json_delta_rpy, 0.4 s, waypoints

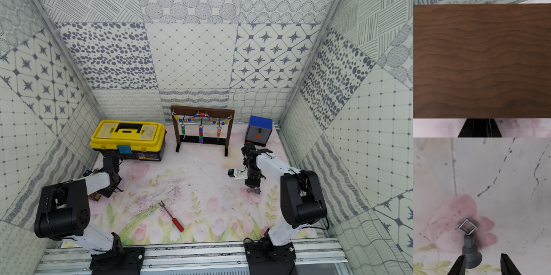R 284 -282 60, 3 -14 -99, 96 -26 6, 35. L 293 440 29, 19 54 -82, 94 -34 0, 13. Camera -97 -28 876, 64 -4 -77, -4 -100 2

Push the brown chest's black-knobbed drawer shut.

{"right": {"position": {"x": -15.9, "y": -3.6, "z": -0.9}, "rotation": {"roll": -0.5, "pitch": 3.8, "yaw": -0.2}}, "left": {"position": {"x": -0.6, "y": -0.3, "z": 0.0}, "rotation": {"roll": 0.0, "pitch": -0.2, "yaw": -0.2}, "grip": 0.05}}
